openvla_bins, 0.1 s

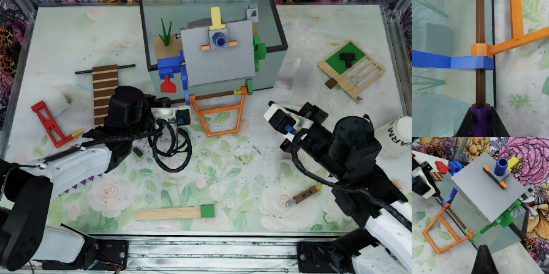R 142 -63 671, -59 -63 50, 56 -77 -30, 0. L -107 -87 855, 43 -44 79, 13 89 43, 20. Camera 844, -2 -34 -94

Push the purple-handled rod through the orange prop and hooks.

129 124 139 134 130 120 0 128 128 128 128 128 128 0
